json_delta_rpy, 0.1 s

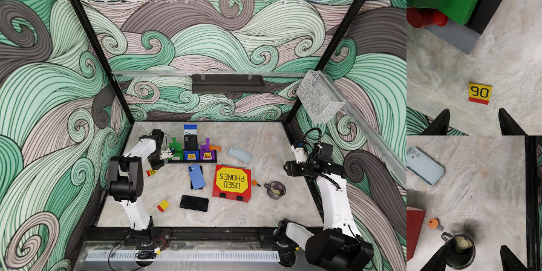R 266 -366 191, 52 3 -85, 6 -100 0, 60. L 348 327 66, 8 22 -97, -83 -52 -19, 58. Camera -120 60 894, 64 0 -77, 0 -100 1

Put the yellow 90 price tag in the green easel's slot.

{"right": {"grip": 0.65}, "left": {"position": {"x": 0.5, "y": 4.9, "z": -1.3}, "rotation": {"roll": -0.7, "pitch": 1.8, "yaw": -0.2}, "grip": 0.61}}
